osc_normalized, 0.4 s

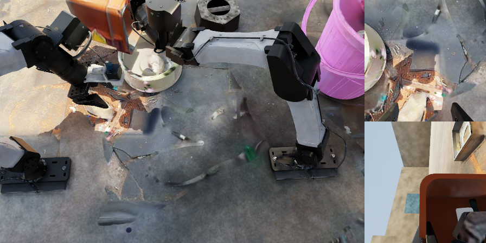R 399 89 291, 88 48 2, 3 0 -100, 5. L 165 168 151, -10 -48 -87, -99 17 2, 62. Camera -200 -17 781, 40 -3 -92, -5 -100 1

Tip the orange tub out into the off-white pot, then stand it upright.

[-0.038, -0.087, -0.024, 0.173, -0.052, -0.015, 1.00, 0.000, 0.000, 0.000, 0.000, 0.000, 0.000, -0.31]
